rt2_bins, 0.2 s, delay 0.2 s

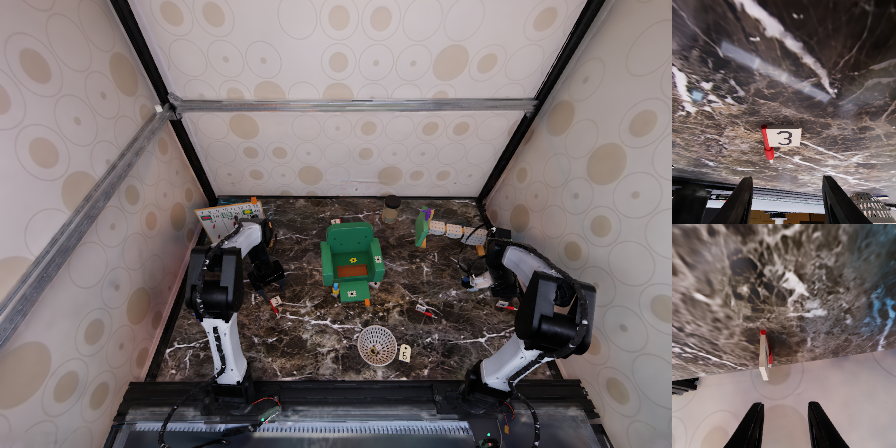R 273 -477 69, -8 -52 -85, 97 -25 6, 31. L 281 251 53, -37 -21 -91, 51 -86 -1, 51. Camera -123 63 884, 64 -1 -77, -1 -100 1

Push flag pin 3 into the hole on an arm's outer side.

0 128 128 128 128 128 128 170 128 128 128 128 128 128 116
